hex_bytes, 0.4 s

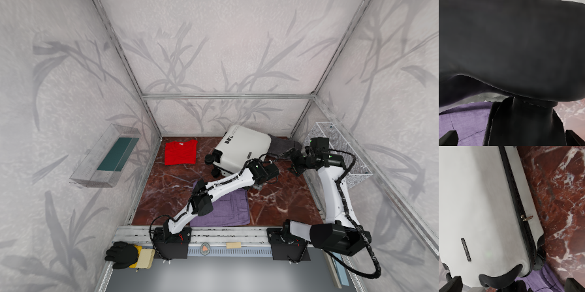R 344 618 409, -32 78 53, 52 61 -59, 82. L 160 728 361, -1 90 43, 91 18 -36, 83. Camera 892, -1 77 64, 100 1 0

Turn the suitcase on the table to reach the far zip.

7F28077FE7F87F180419181D7F87B980180B7FE9D3
